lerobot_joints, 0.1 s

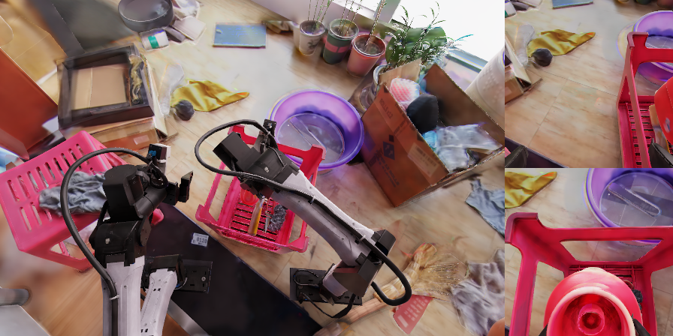R joints 53 98 104 -73 34 58, 303 6 374, 64 -7 -77, -19 -98 -6, 53. L joints 10 42 56 -49 18 12, 244 231 383, 82 -17 -54, -20 -98 1, 91. Camera -25 16 1001, 43 1 -90, 7 -100 2
{"right_j1.pos": 52.6, "right_j2.pos": 97.9, "right_j3.pos": 104.2, "right_j4.pos": -73.5, "right_j5.pos": 34.0, "right_j6.pos": 58.1, "right_grip.pos": 57, "left_j1.pos": 9.6, "left_j2.pos": 42.0, "left_j3.pos": 56.2, "left_j4.pos": -49.3, "left_j5.pos": 18.0, "left_j6.pos": 11.8, "left_grip.pos": 99}

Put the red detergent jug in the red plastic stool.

{"right_j1.pos": 54.6, "right_j2.pos": 98.9, "right_j3.pos": 94.3, "right_j4.pos": -65.7, "right_j5.pos": 38.0, "right_j6.pos": 61.6, "right_grip.pos": 12, "left_j1.pos": 9.6, "left_j2.pos": 42.0, "left_j3.pos": 56.2, "left_j4.pos": -49.3, "left_j5.pos": 18.0, "left_j6.pos": 11.8, "left_grip.pos": 100}
